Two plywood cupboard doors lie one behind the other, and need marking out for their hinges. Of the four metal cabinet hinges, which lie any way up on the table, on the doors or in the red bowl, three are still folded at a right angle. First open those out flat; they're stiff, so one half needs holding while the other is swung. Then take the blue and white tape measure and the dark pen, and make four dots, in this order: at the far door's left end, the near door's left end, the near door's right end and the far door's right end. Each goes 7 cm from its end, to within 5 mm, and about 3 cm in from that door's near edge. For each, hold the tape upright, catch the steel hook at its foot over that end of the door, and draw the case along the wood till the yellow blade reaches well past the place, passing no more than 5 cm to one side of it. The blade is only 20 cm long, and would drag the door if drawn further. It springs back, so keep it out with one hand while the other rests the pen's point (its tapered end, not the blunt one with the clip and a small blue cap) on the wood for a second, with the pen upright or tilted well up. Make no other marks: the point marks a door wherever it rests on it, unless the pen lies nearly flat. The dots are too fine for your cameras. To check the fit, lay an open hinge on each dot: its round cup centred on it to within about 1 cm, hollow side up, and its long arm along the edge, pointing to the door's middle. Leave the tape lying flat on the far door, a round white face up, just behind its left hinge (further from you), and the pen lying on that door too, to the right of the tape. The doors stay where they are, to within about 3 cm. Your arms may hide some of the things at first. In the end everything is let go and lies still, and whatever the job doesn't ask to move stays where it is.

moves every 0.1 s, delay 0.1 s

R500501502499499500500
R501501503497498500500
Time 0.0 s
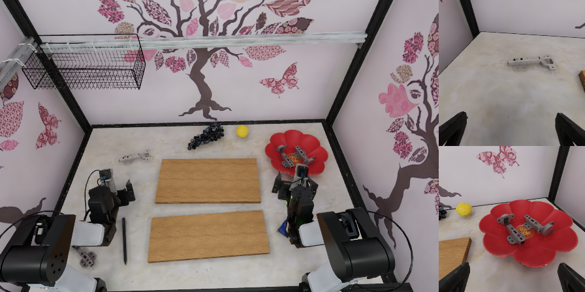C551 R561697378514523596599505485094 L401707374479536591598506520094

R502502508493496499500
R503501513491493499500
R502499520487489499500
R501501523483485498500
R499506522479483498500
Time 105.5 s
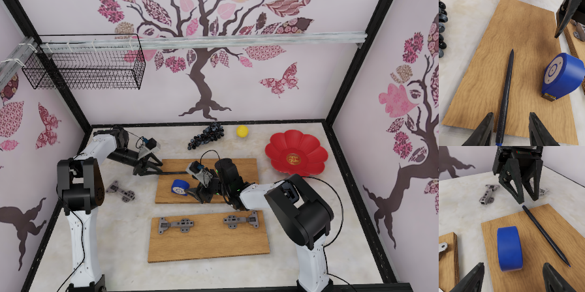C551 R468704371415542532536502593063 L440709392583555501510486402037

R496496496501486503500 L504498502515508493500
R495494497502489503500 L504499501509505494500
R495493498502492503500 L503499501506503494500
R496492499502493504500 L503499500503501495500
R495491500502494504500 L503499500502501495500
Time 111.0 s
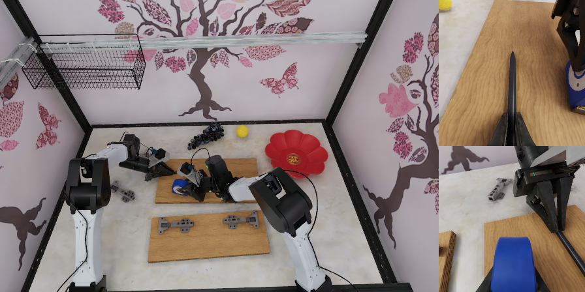C551 R458712372411543517522507597030 L449719394587550503503501400008

R503453504505501503490 L501470501
R502467504504501503490 L502476502
R503478501503501502490 L502481502
R502479501503501502490 L502482502
R502478501504501502490 L502481503
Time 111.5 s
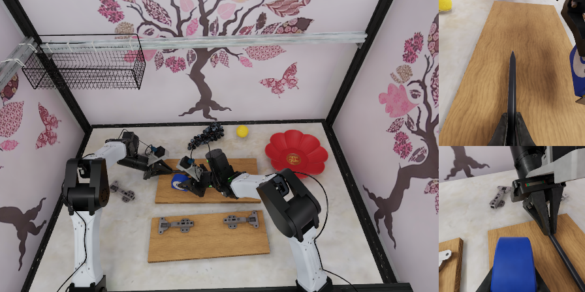C551 R459704373412544518523507597030 L448716393586552503504499400008

R501479501504500502490 L502482503
R501482501503500502490 L502486503
R501491501 L501492501
L501497499
R500503499 L502500499
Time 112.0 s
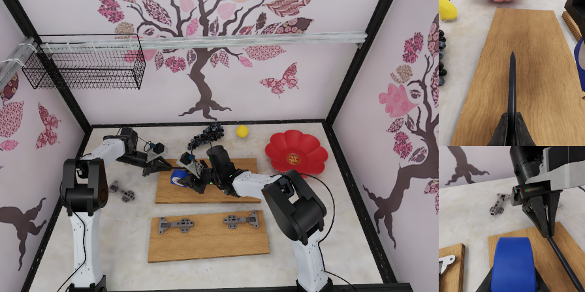C551 R460697373411541520523504597030 L448711394586552504503502400008

R499503499
R499503499
R499502499
R499502499 L500502500
R499502499 L500503500
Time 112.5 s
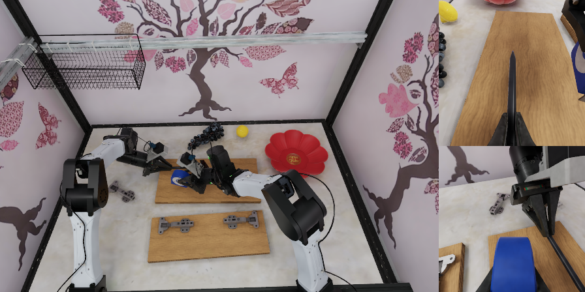C551 R460697373411541520524504597030 L449711394586550504503502400008

R499502499 L500503500
R500502500 L500503500
R500502500 L499503500
R500502500 L499503500
R499502499 L500503500
R500502500 L500503499
L500503500
L500503500
L500502500
R509493502499502499490 L498489497500501503493
R518483504499504497490 L497476494501501506493
R529477507498507495490 L494470488503503512493
R537468509499509495490 L490466483507505518493
R538465510500510495490 L488467479509506524493
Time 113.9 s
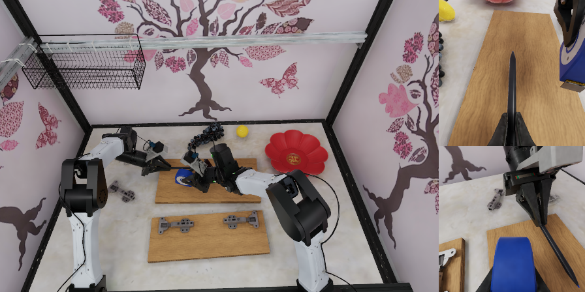C551 R463698374413545520526507596030 L448709392585552502503500400008

R538470509499510494490 L486473476510507527493
R529480507498507492490 L484482473509508529493
R521485506498505492490 L481490470507507530493
R507485507499500492490 L479494469506507531493
R497485506501497492490 L478493470506507532493
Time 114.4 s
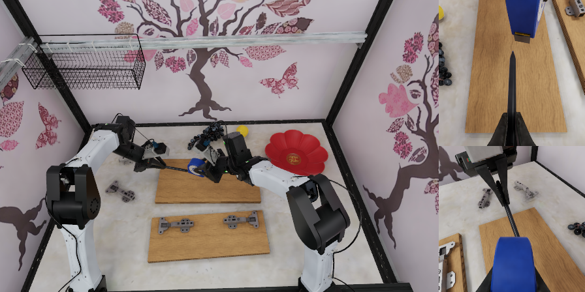C551 R475687379419551528536506593030 L445697384567574504492513401008

R488489506502493493490 L478491471507507532493
R483501506501492492490 L477489472508507532493
R477519500498491492490 L475489472508506532493
R471527493496489493490 L474489473508506532493
R465528488497488495490 L473489474508505531493
